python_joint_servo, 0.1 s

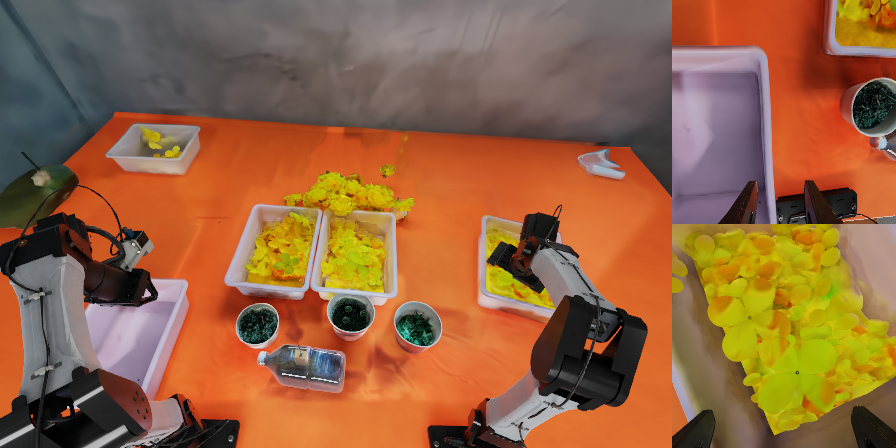R joints -20 97 73 -36 11 19, 383 -484 135, 39 -34 -86, -67 -75 -1, 92. L joints 34 77 84 -87 16 35, 221 406 240, 28 -14 -95, -6 -99 13, 33. Camera -88 15 834, 66 -1 -75, 2 -100 3
right.servo_j([-0.353, 1.695, 1.273, -0.633, 0.190, 0.330])
right.gripper.move(0.092)
left.servo_j([0.594, 1.348, 1.465, -1.524, 0.273, 0.613])
left.gripper.move(0.033)

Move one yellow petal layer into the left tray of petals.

right.servo_j([-0.363, 1.699, 1.266, -0.631, 0.201, 0.342])
left.servo_j([0.583, 1.364, 1.490, -1.526, 0.329, 0.610])
left.gripper.move(0.032)
